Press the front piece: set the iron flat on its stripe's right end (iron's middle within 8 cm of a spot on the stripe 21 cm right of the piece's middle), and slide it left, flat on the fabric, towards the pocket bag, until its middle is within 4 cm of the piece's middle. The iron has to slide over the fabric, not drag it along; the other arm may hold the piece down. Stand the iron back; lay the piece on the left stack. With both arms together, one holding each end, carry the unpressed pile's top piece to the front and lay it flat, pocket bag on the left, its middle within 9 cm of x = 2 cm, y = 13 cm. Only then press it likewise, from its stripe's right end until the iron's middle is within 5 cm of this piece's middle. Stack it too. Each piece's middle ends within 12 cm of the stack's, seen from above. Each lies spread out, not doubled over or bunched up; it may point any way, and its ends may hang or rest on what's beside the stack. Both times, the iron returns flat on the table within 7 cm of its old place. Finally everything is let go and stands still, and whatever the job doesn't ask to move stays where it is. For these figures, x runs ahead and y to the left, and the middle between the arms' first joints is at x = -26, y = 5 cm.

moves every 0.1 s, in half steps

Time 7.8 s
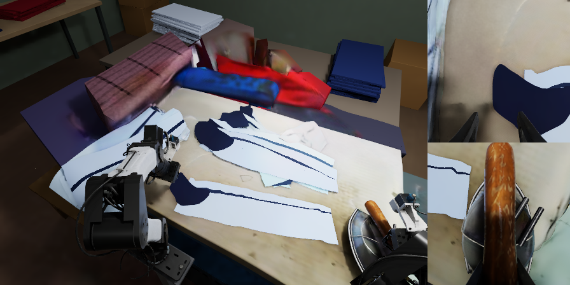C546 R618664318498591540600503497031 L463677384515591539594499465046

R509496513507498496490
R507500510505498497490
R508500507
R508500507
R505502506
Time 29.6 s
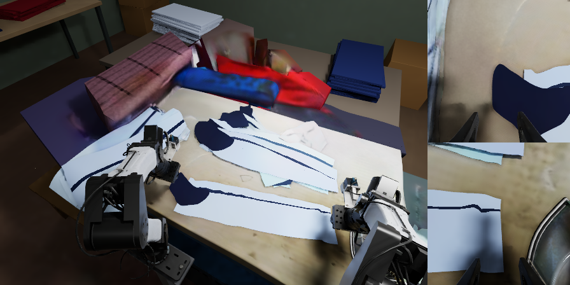C546 R598679340507592539598500481045 L463677384515591539594499465046

R500498504
hold
hold
hold
hold
R498512501 L500512500
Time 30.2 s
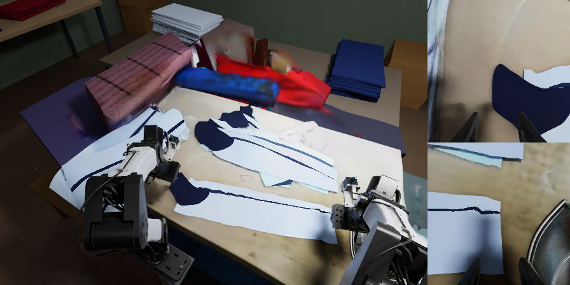C546 R598679341508592540598500481045 L463677384515591539594499465046

R499522503 L498524501
R498540505 L497542499
R497548508 L495550503
R499546512 L495546507
R504526512 L497526513507500501500
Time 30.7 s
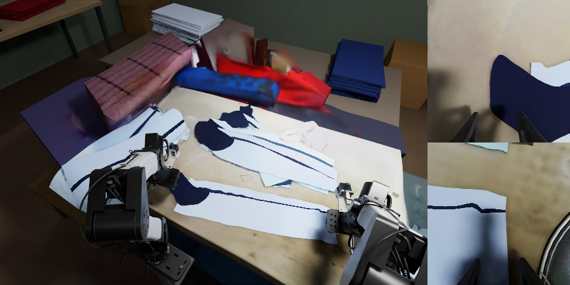C546 R596687341506592538598501482045 L462686382515592535594498466046

R508518512 L499518516509502500500
R507516510 L499516516507502501500
R505520506 L499520512
R504522503 L500522509
R504518503 L499518507
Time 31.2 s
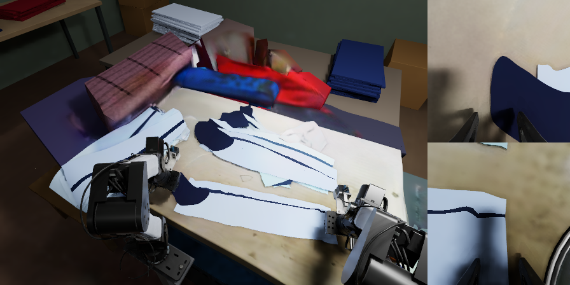C546 R597691342507592539598501482045 L462689383515592537594498466046

R504516503 L500518509
R504518503 L499518507
R501516502 L499514507
R500514500 L501508506
R497514495 L500504504
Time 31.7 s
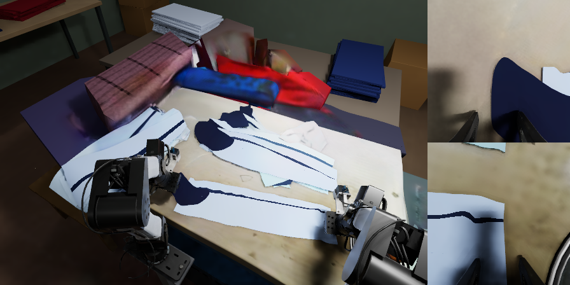C546 R597692343508591541598500481045 L462692384515591538594499466046

R497514495496500502460 L501506502503502501460
R497512495496500502460 L500506500502502499460
R498514492496500502476 L500506500500500500477
R493514490496500504491 L502506495497502499491
R493512490496500504492 L502506495497502499491
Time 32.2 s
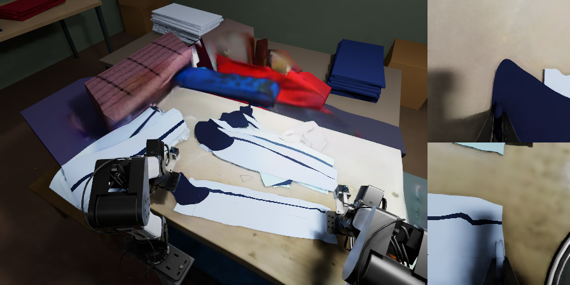C546 R598692343509591541598499482009 L461692385514591539594500466011

R493512490496500504492 L502504495498502501491
R493512490496500504492 L502504495
R493510490496500504492 L502504495
R493510490496500504492 L502504495
R493510490496500504492 L502504495
R493510490496500504492 L501504493
R493510490496502504492 L501504493
R493510490496502504492 L499504494
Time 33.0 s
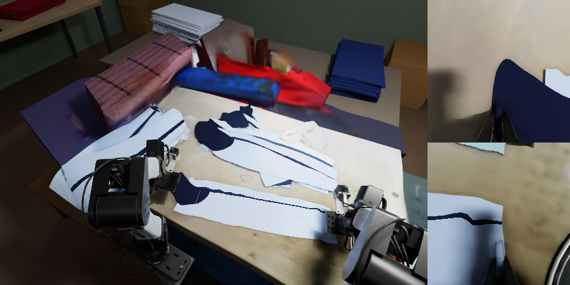C546 R598692343509591541598498482009 L461692385514591540594500466010

R493510490496502504492 L499502494
R493510490496502504492 L499502494
R493510490496502504492 L499502494
R493510490496502504492 L499502494
R493510490496502504492 L499502494
R493510490496502504492 L500502496
R493510490496502504492 L500502496
R493510490496502504492 L500502496
R493510490496502504492
R493510490496502504492
R493510490496502504492
R493510490496502504492
R493510490496502504492
R493510490496502504492
R493510490496502504492
R493510490496502504492
R493510490496502504492
R493510490496502504492
R493502490496502504492 L501496497
R493496490496502504492 L500490500
R491478491496502504492 L498472501
R491460491496502504492 L497458504
R491436495497504504492 L495436507
R489414501 L497418517
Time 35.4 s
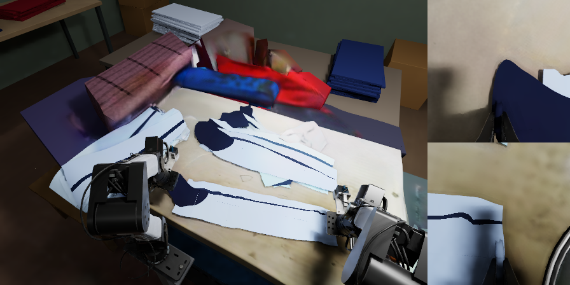C546 R596690341507593537598500482009 L460688382512593535594500466010

R491396513 L496398529508500494492
R493388521506502499492 L493390535511498495492
R489392523508502498492 L483390537513498494492
R485398523508504498492 L475392544514498497492
R474404529508504498492 L464398549515498499492
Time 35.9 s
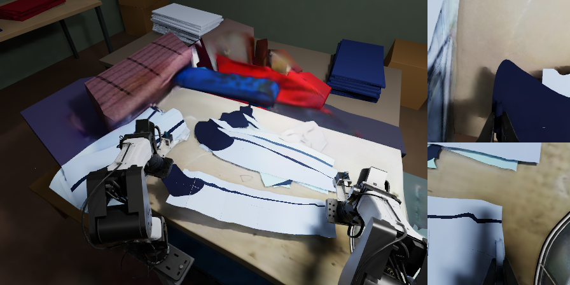C546 R592677344504593536599502484009 L456672384512594533594499466010

R468406534507504496492 L456404555516498501492
R459412543509504496492 L446414562517498503492
R454418543509506496492 L439420566518498505492
R451420545510506497492 L434422570521500505492
R451420546510506497492 L432420574523500506492
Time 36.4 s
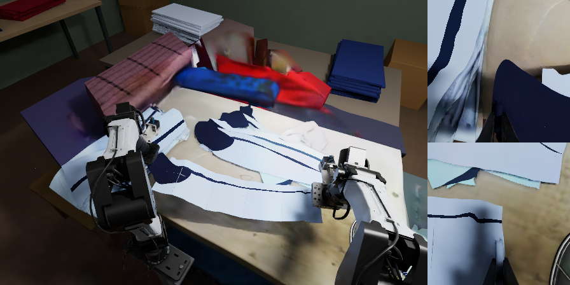C546 R580667352502593536599504486009 L445662389509594532595502467010

R451422549510508497492 L429424578524500508492
R451432549511508499492 L426428577525500510492
R446446549508508503492 L425436577524500513492
R447456551509508505492 L422440577525498514492
R443458555510508506492 L418446578524498517492
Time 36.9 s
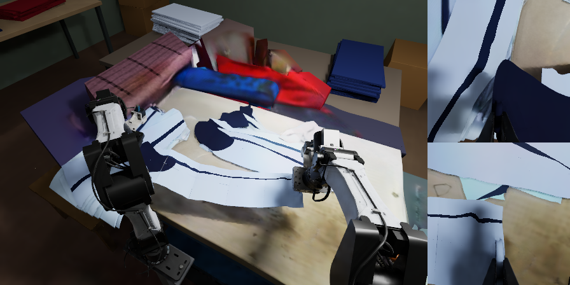C546 R566661360499593537599507487009 L432655396505594534594507467010

R442458558511508508492 L412450579525498519492
R440458559512506510492 L408452581524496522492
R439458561514506511492 L405450583525496523492
R437458562515508513492 L401448585528496524492
R434456564516508514492 L397446585529496526492
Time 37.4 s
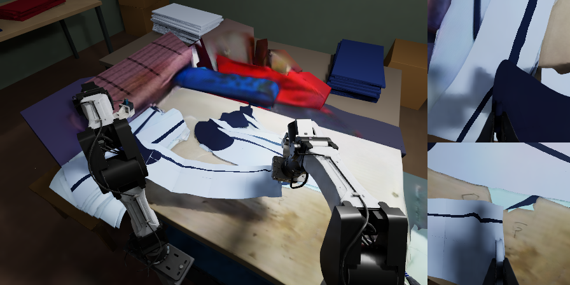C546 R551660369492592537598513487009 L419654404498594535593514467010

R433454567516506514492 L397448585529496526492
R434452569516506514492 L395446585528496529492
R434452569516506514492 L395446585528496529492
R433454567516506514492 L394446584528496529492
R433458567516506514492 L393448582528496529492
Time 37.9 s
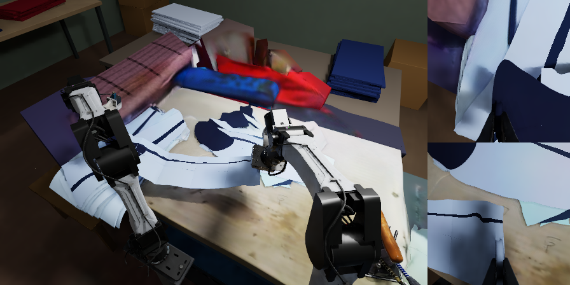C546 R535658379485591539597521488009 L404652412490592538592524468010

R433460567516506514492 L393448582528494529492
R431464568517506516492 L395452581527494527492
R432466569517506516492 L394452579527494527492
R431468572517506516492 L394454579528494529492
R428470576520504517492 L393454577528494529492
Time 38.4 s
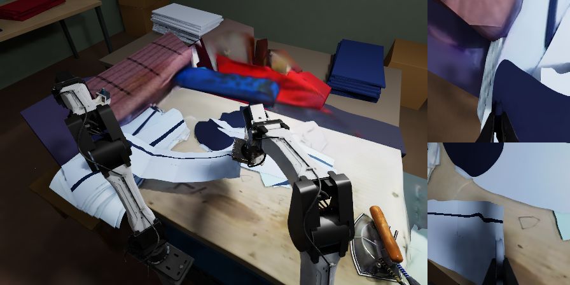C546 R520660388478589539595529488009 L390652420482590539589532468010

R427470574520504517492 L394454579528494529492
R427470574520504517492 L393454577528494529492
R426466577520504517492 L393454577528494529492
R426466577520504517492 L394454575528494529492
R425468575520504517492 L394454575528494529492
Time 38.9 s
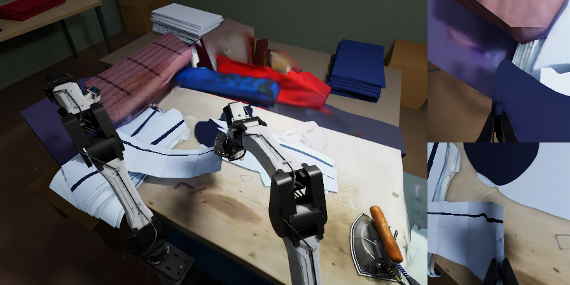C546 R505664397471587541593536489009 L376653429473587542586541470010

R427472574520504517492 L397458571526494530492
R428478571520504517492 L400464569525494528492
R432484569519502515492 L404468568524494526492
R436494565518502513492 L410476562525494523492
R440502563517502512492 L415482558524494522492
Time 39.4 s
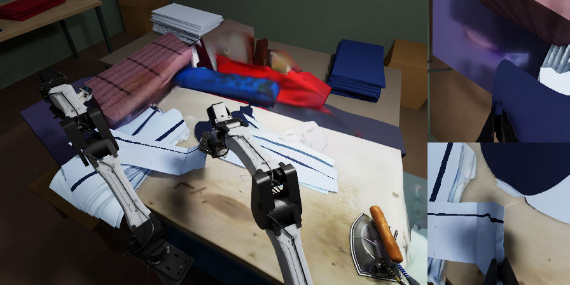C546 R492671406466584542590542489009 L363656436466583543582549471010

R445512556517502507492 L424488553522496518492
R451514553517502507492 L428488553523496520492
R469498545516502505492 L443480546524496517492
R478492542518502505492 L452480539523494515492
R483488542518504505492 L452480539524494517492
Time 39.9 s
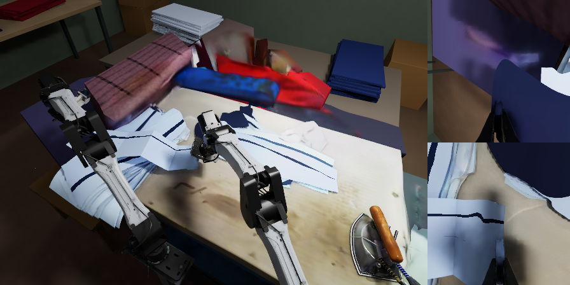C546 R485681410465584541590543489009 L358660439464582544581551471010

R480488541519504506492 L452488537523494515492
R482484540519504506492 L456494533522494514492
R486484536518504505492 L460494531521494512492
R492482533516504505492 L464494531521494510492
R496484533515506504492 L469490531521494510492
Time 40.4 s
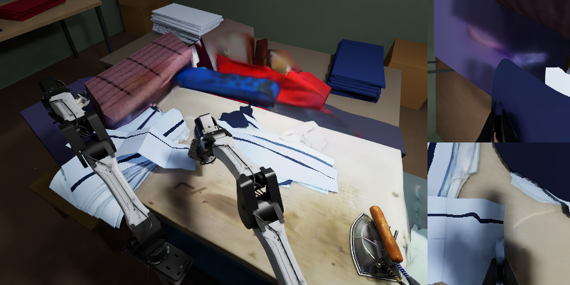C546 R482684411463583543589544491009 L356664440462581545580553472010

R497490530513506503492 L470490530521494510492
R500494527513506503492 L472490529521494510492
R502494526513506503492 L474484529521494510492
R502492526513506503492 L475478530521496510492
R503482528513506503492 L477470529521496507492
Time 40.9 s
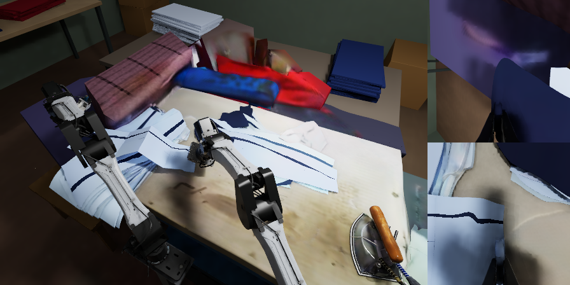C546 R481688411463583542589544492009 L355668440461581544579554472010

R503474530513506503492 L478466529521496507492
R504474527513506503492 L478466529521496507492
R504474527513506503492 L478466529521496507492
R504474527513506503492 L478464529521496507492
R506474526513506503492 L478464529521496507492
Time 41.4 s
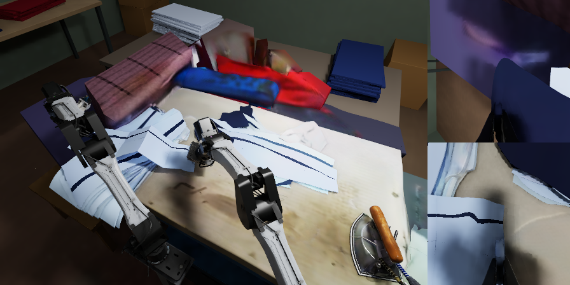C546 R480687412463582544589545493009 L355668440461580545579554473010

R507476523510506502492 L480464528520496508492
R507480519507506501492 L481466525519498506492
R504482513505504502492 L484470521514498506492
R503486510 L486474516512498505492
R500492504 L489480510509498505492
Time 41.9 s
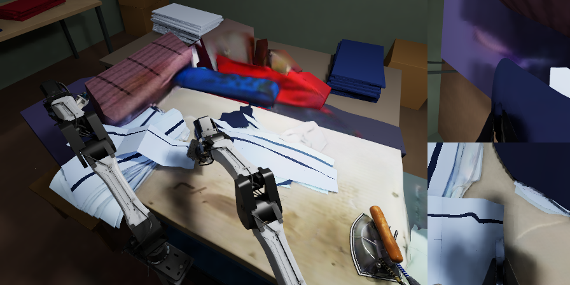C546 R480686414463580548589545492009 L353665443459576550578558477010

R501494502 L492490506
R502496499 L496496502
R501496497
R501496497
R501496497
R501496497
hold
R501496497
R499496498
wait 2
R499496498
R499496498
hold
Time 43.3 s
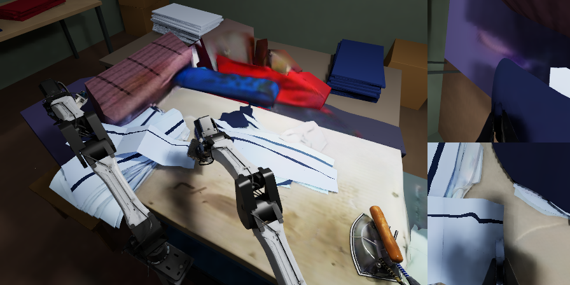C546 R481685415463580548589546492009 L353664444458575551578559478010

R499498498500500500525 L500500500498500501525
R499498498500500500525 L500502500498500501525
R499498498500500500519 L500502500498500501519
L501508497
L501508497
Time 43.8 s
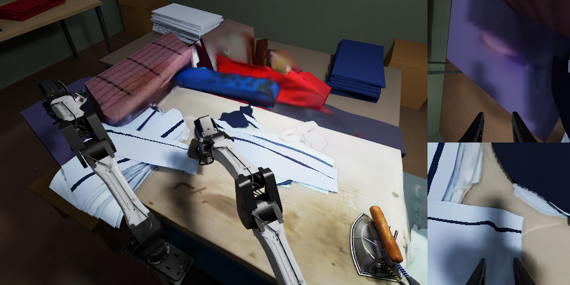C546 R481685415463580548589546492032 L352663444457574552578559479033

L503508496
R502492495 L504502496
R504486494 L507496492
R511474486 L515486486
R516462483 L524474481
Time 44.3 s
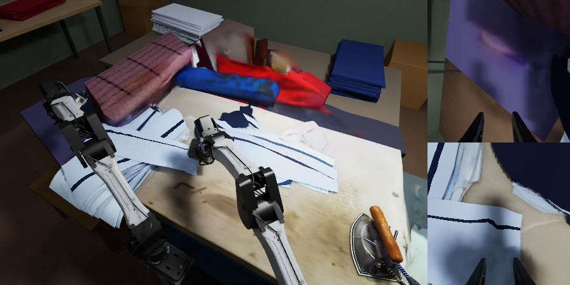C546 R481684413464580547589545491032 L353665443458576550578558478033

R530452479501500497500 L541458480498502496500
R539446479 L552428483
R554456478500502496500 L569418490503502496500
R561468479498502492500 L585428500504502494500
R567482482498500492500 L597452506501502488500
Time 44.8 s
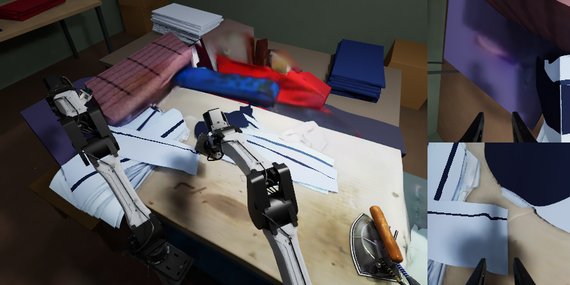C546 R490674410466580549589545489032 L362658442460577550579556477033

R572494478496500488500 L600476504497502486500
R575500476496500488500 L597484501496500484500
R576498478496500488500 L594484500497498486500
R579496479498498487500 L591478500497498486500
R581496480498498487500 L589476500498498487500
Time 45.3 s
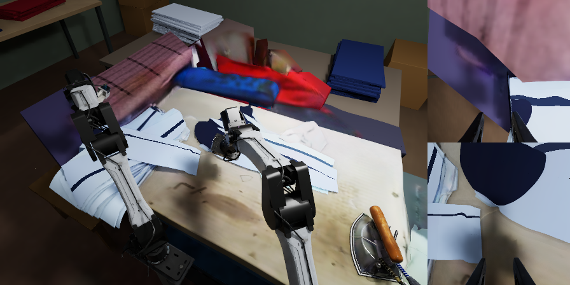C546 R506672407471583548590540485032 L380659446469582549583548473033

R584500476498498487500 L589476500498498487500
R584504476496498488500 L590480498498498487500
R583504474496498487500 L590482498498498487500
R582504477496498488500 L589482499498498487500
R582504473496498487500 L586480498497498486500
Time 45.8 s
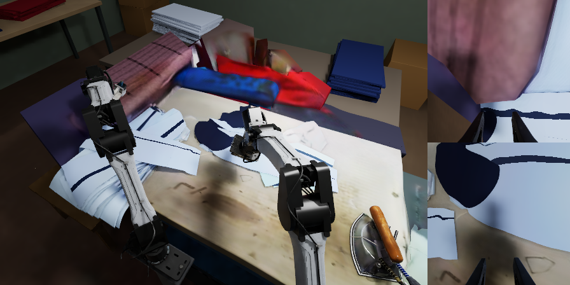C546 R524672404478585547592534481032 L396660449475585547586541471033

R582506473496498487500 L586482498497498486500
R582506473496498487500 L588482497497498486500
R582506473496498487500 L588480497500498487500
R582508473496498487500 L589478496500498487500
R584508472495498485500 L589480496497498486500
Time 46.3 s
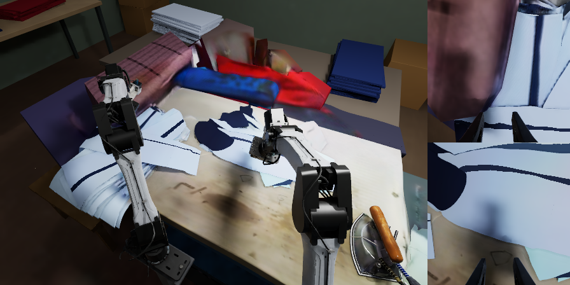C546 R541671400484587546593529478032 L413662452482587546589534469033

R584508472495498485500 L588480497497498486500
R584508472493498486500 L589480499497498486500
R583508470493498486500 L586478502499498485500
R583508470493498486500 L585478505499498485500
R582510468493498486500 L585482505499498485500
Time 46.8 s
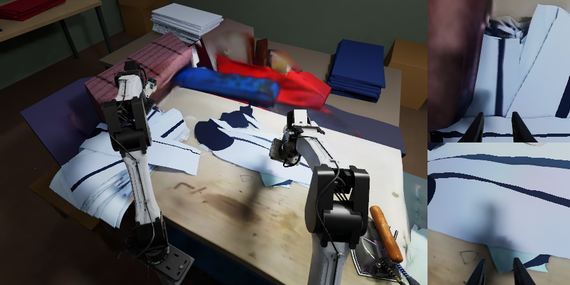C546 R559671397491589545594522475032 L429661454489589544591527468033

R581508469492498488500 L587490504498498483500
R581510469492498488500 L589500503496500482500
R581510469491498487500 L589504505494500483500
R580508472493498486500 L588512506494500483500
R580508472494498487500 L587522504491500482500
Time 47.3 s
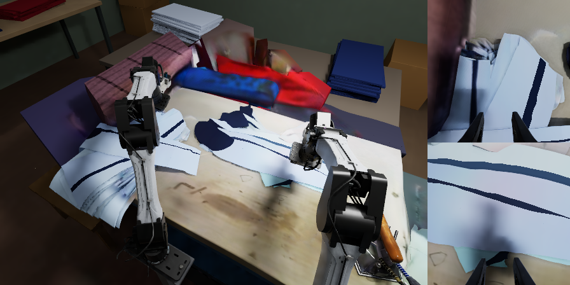C546 R577671393498590543594516471032 L445660458496589545592521467033

R579510474494498487500 L586534502489500483500
R580514476494498487500 L585536505489500483500
R576518478494498487505 L585538505491500482505
R575522481492498488505 L585540505492500484505
R574526483492498488505 L585540505492500484505
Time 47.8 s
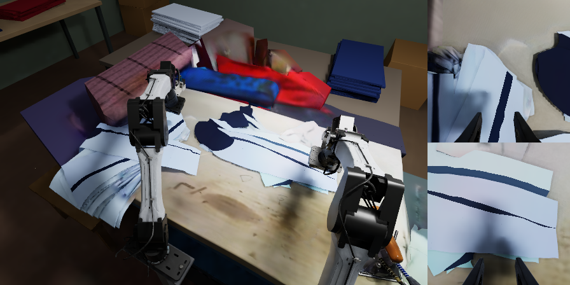C546 R593671389505590542594510468037 L461667459504591541593512465038

R575532485492498488500 L583538510495500485500
R552538488492496493500 L561526510497498486500
R544544489490496494500 L552520510498498487500
R541542493491496495500 L547516510499498489500
R540540496493496495500 L548516512499500489500
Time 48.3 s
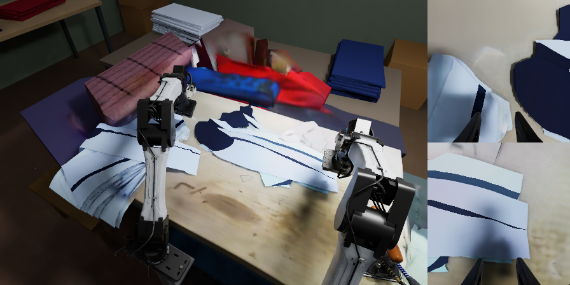C546 R604672386510591541594505467039 L472672461509592539593506464040

R532536497493496495500 L538516508500500491500
R530534497494498496505 L538516506498502492505
R527532500494498496505 L533512504498500492505
R523534502494498496500 L531514505498500492500
R525534501494498496500 L528514502499500494500
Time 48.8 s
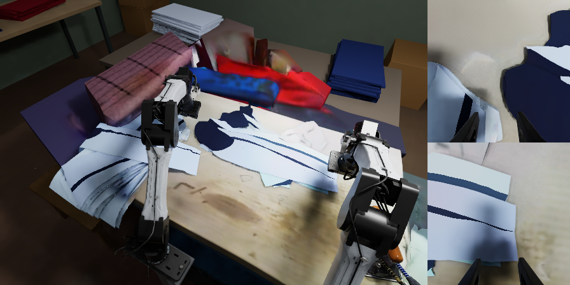C546 R609673385512591540594503466043 L477675462512591539593503465045

R521534498494498496500 L528510502499502494500
R521534501495498498500 L528510502499502494500
R521532501495498498500 L528512502497502495500
R519532502495498498500 L523512502497502495500
R513532503495496498500 L519508502
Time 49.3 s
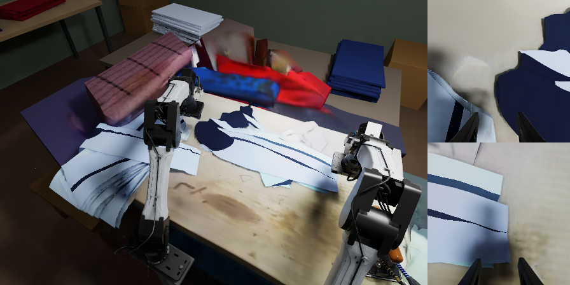C546 R612674384513591539594502465043 L481676463514591539593501464045

R508530503495496498500 L514506497
R504530504496496500500 L510504497
R504530504 L510504497
R504530504 L510504497
R504526503 L510504497
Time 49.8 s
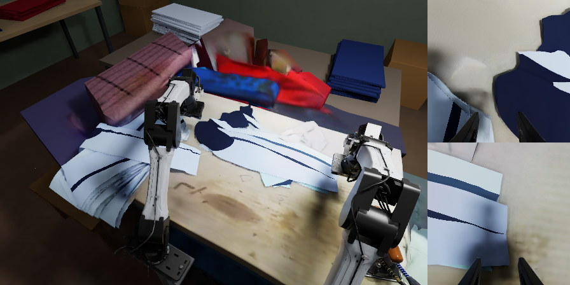C546 R613677384513592538594501467043 L481676463515591539593500464045

R503516501 L507504496
R504502503 L504502496
R502496504
hold
hold
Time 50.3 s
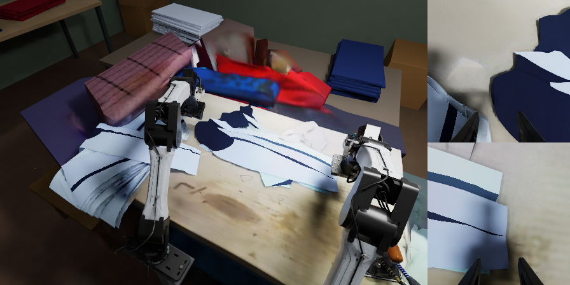C546 R613678385513592538594501467043 L482676463516591538593499463045

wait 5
R502510499 L497514499
R502522499 L497526499
R504540500 L497544499
R505554497 L496552502
R504562494 L497548508
R503550492 L499530512506500499500
